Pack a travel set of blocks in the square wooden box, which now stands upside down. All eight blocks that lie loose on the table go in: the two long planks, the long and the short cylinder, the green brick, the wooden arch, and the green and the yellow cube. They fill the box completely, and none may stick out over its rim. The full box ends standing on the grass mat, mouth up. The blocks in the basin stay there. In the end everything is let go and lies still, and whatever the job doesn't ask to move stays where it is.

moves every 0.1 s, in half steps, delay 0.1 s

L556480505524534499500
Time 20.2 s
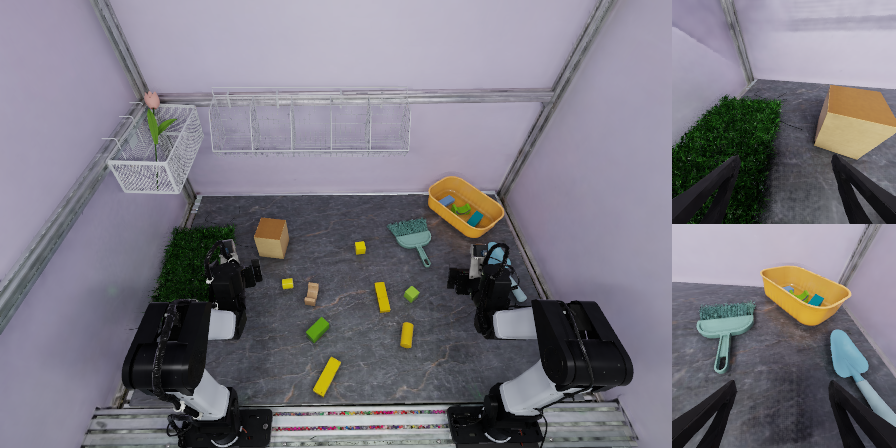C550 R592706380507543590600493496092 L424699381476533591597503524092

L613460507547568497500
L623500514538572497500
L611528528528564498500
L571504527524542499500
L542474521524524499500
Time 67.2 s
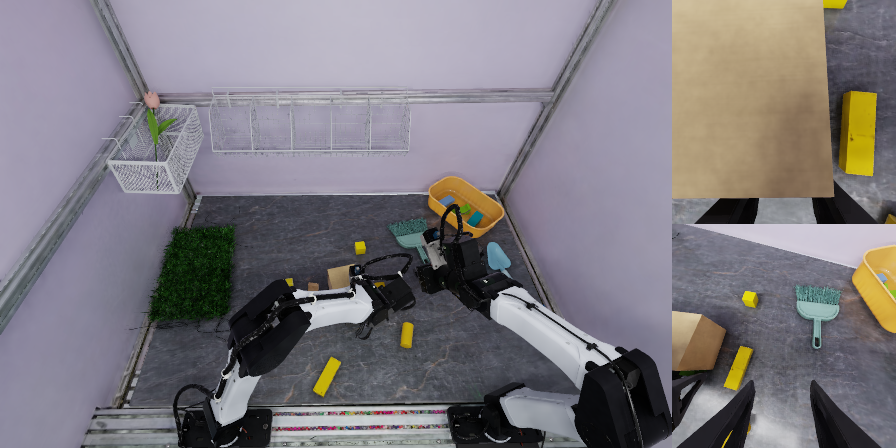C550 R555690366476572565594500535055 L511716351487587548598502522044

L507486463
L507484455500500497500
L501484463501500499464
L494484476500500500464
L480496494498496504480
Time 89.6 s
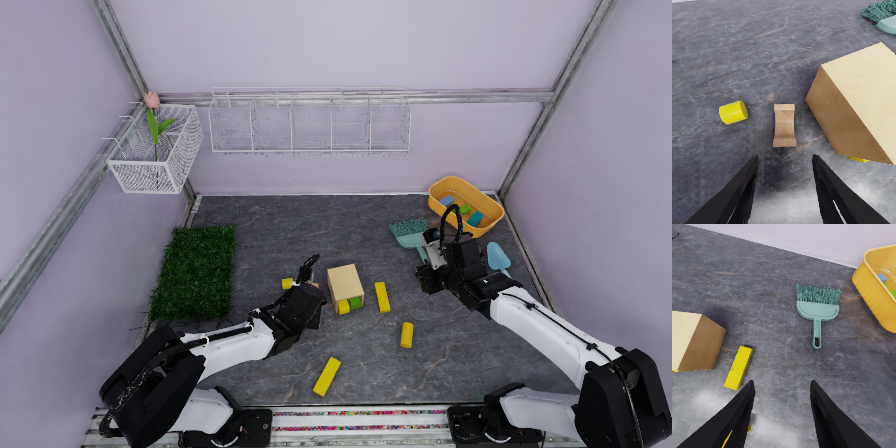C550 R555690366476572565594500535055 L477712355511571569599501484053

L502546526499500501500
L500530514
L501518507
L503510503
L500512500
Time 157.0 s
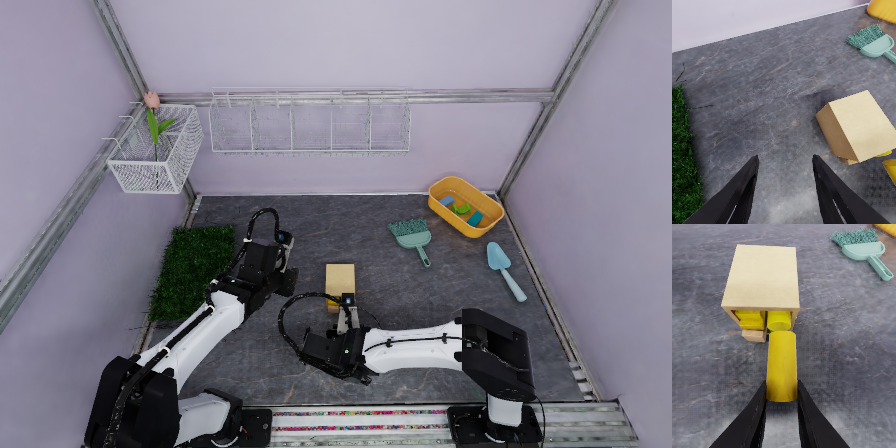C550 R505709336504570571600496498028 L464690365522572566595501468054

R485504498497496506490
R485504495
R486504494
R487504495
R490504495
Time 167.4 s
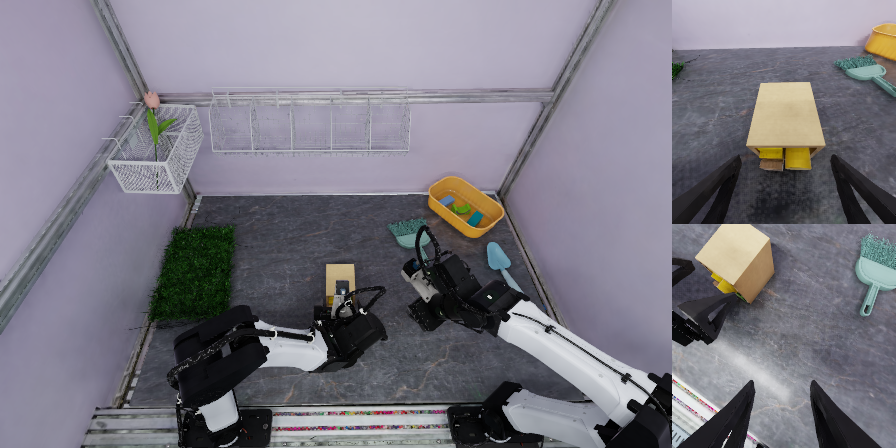C550 R546690339471588539581500559055 L499705351498548588600502501090

hold
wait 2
L500502508
L502504517501500499500
L505506523
L508510526501504499500
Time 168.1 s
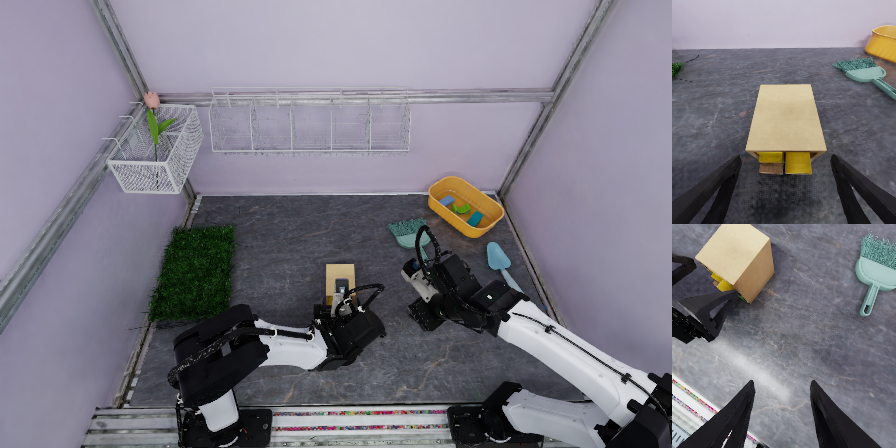C550 R546690339471588539581500559055 L499705353498547588600501502090

L507514529
L507516534
L507520537
L509520536
L507520537500502500500
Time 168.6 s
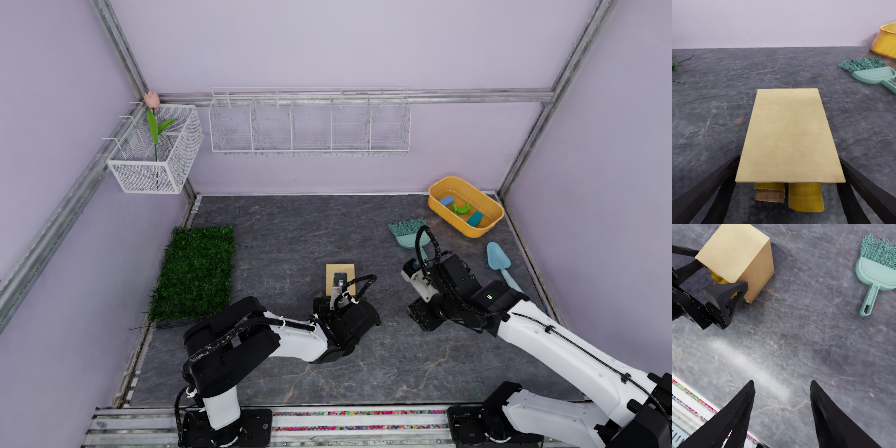C550 R546690339471588539581500559055 L498709359497548588600502502090

L506518536500500500500
L506510527
L509502519
L510494510
L508494509
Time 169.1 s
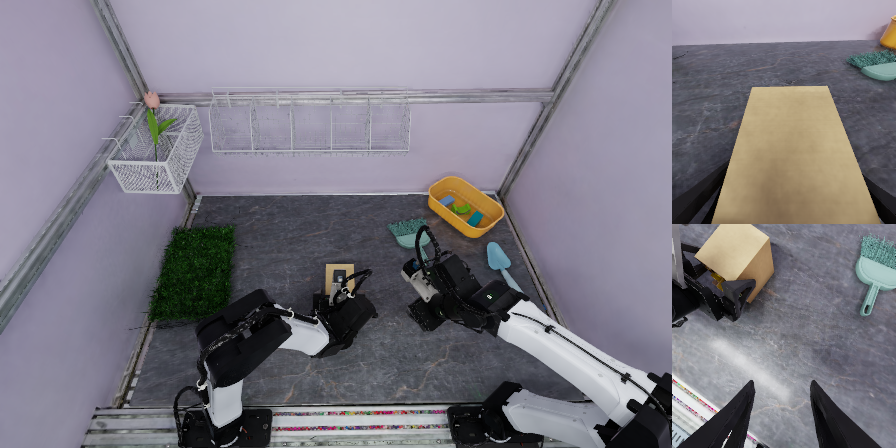C550 R546690339471588539581500559055 L498712363497549587600503502090

L508494509
L508494509
L510494507
L507494504
L504496502
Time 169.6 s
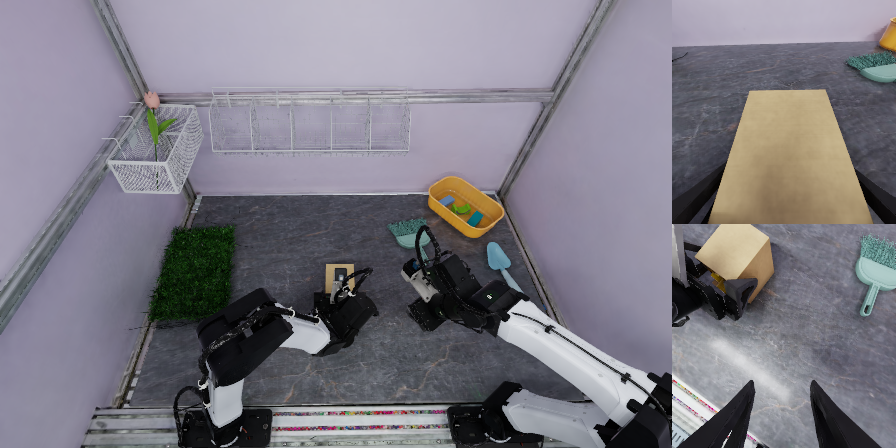C550 R546690339471588539581500559055 L499711364497548588600502502090

hold
hold
L500500500501500499475
L500500500500500500475
L493508496497500506485
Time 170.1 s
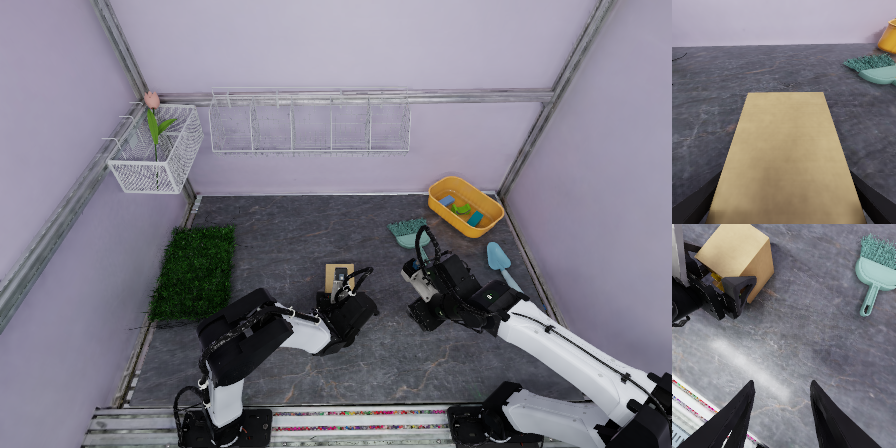C550 R546690339471588539581500559055 L499711364498548588600502502080

L485516490494500511486
L486474491494500508486
L489430491496500507486
L491404487493504510490
L498384489494510508490
L492370494491520508490
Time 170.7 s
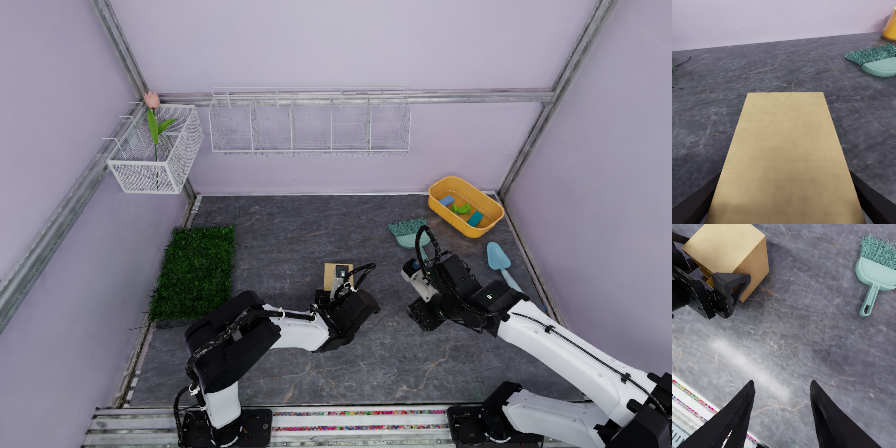C550 R546690339471588539581500559055 L498704362497553585600508499080

L478372494485530514490
L434406491475538526490
L403438490468544536490
L386468483462550544490
L386482478459556547490
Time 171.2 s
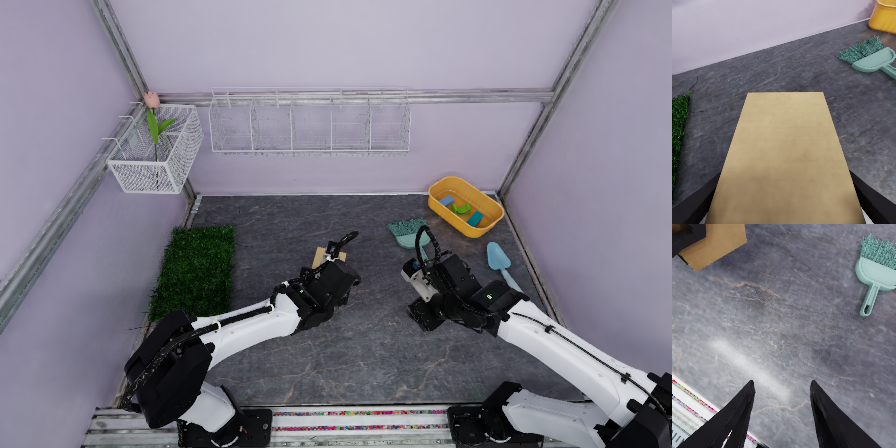C550 R546690339471588539581500559055 L484690363502567574596521479080

L393482476459560544490
L402472480460560540490
L404470485459562538490
L404474488458562540490
L400478487458562540490
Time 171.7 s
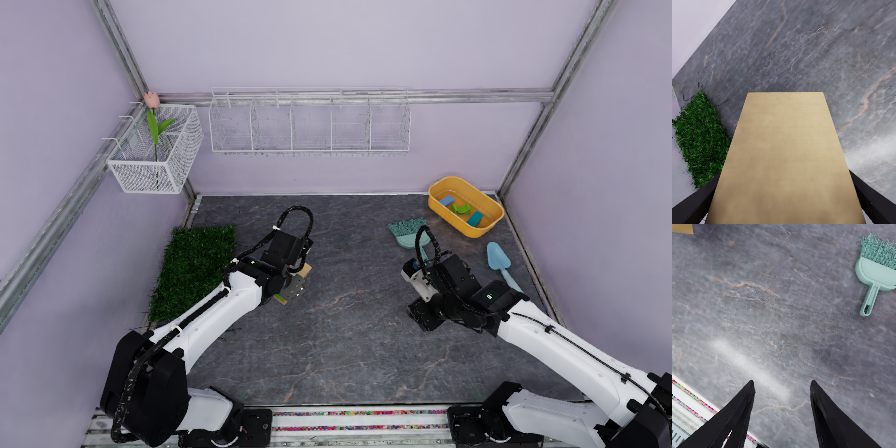C550 R546690339471588539581500559055 L459690362497587550577533446080

L397488484455560542490
L395488481453560541490
L393484482453560541490
L392480486453560541490
L387480485453560544490
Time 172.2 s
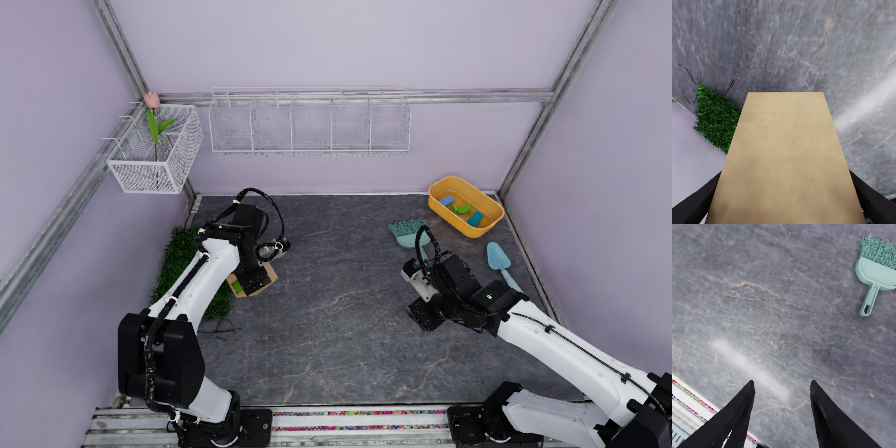C550 R546690339471588539581500559055 L436689363485596525549529418080

L383480486452558545490
L379480484453556546490
L379480487455552545490
L381478490457548545490
L397488495465538538490
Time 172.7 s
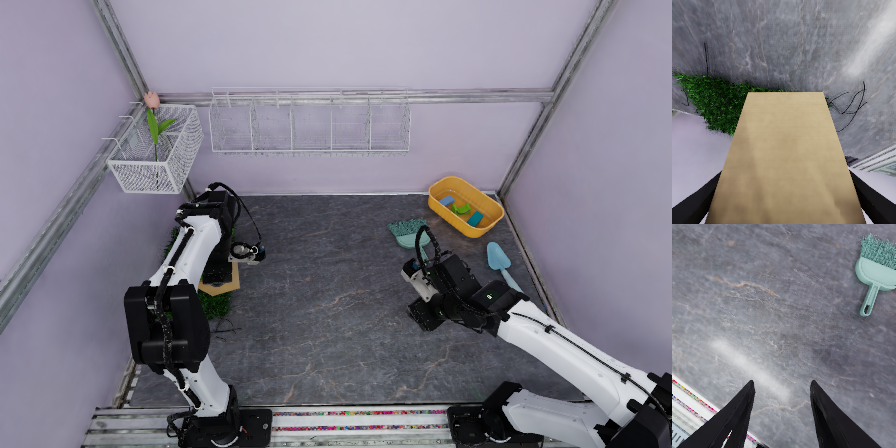C550 R546690339471588539581500559055 L413689365465593508516514402080

L412498497473530533490
L444522492479520522490
L466538490487514515490
L484552480487508509490
L493554471486504505490
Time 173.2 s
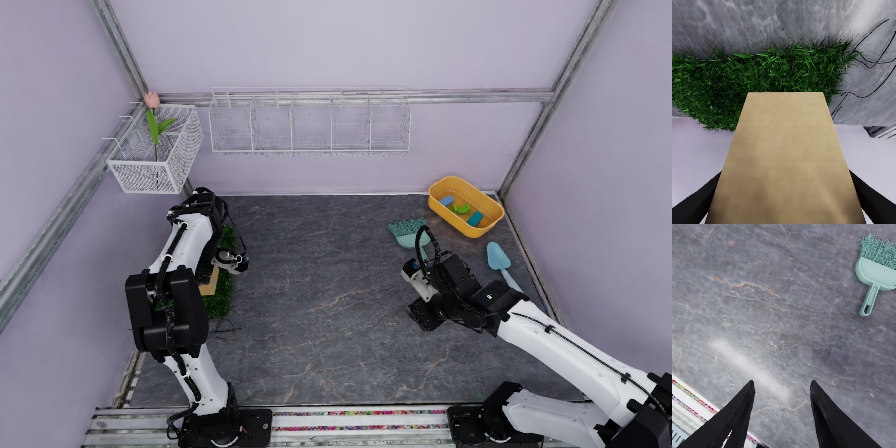C550 R546690339471588539581500559055 L403695365456590502502503400080

L492530477491502505490
L492508486496500507490
L490494490498500507490
L491490487497500506490
L492490483494500505490
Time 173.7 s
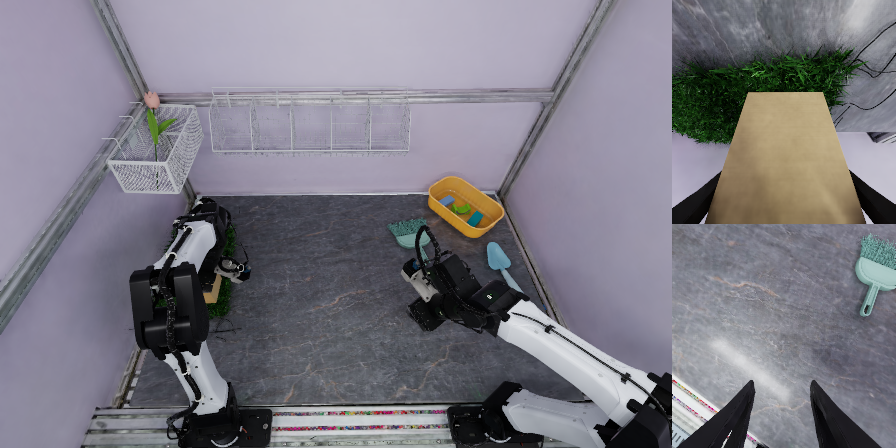C550 R546690339471588539581500559055 L403700365456590501501502400080

L494490481494500505490
L494492481494498505490
L496492484
L498494486
L499494490
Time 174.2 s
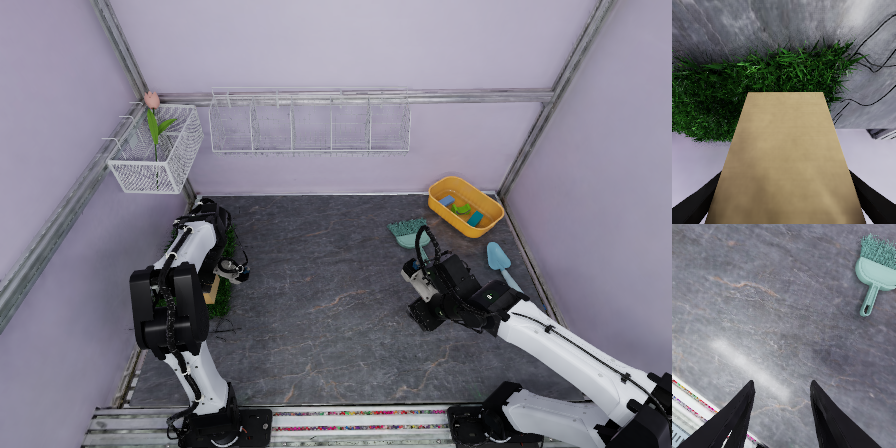C550 R546690339471588539581500559055 L402700364453588499500499400080

L500494494
L500492500
L500492500
L500492503
L500494503
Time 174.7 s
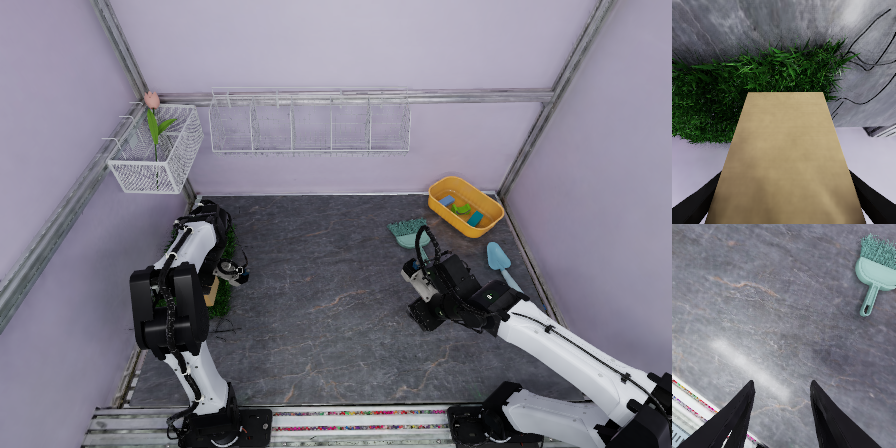C550 R546690339471588539581500559055 L402700363453588498500498400080

L500496503
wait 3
L498512504
L500522506503500500490
L500528506
L500532503
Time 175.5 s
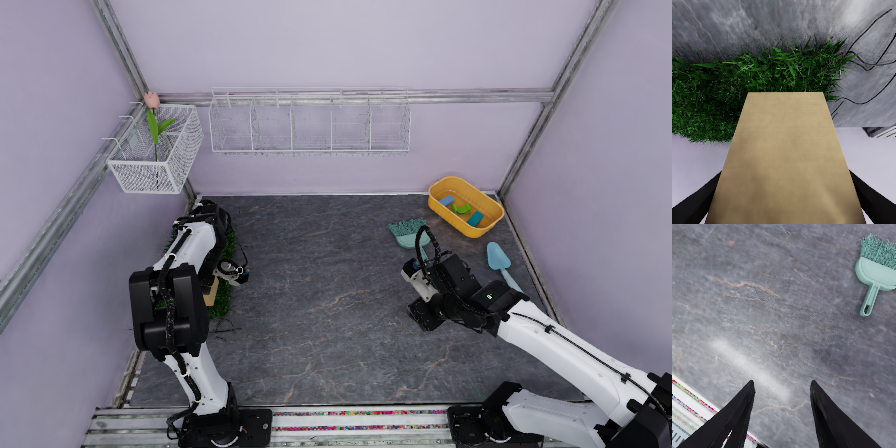C550 R546690339471588539581500559055 L402701362453588498501498400080

L501524504
L500520506500502500490
L500514506500502500514
L500512506500502500512
L500512503499502499510
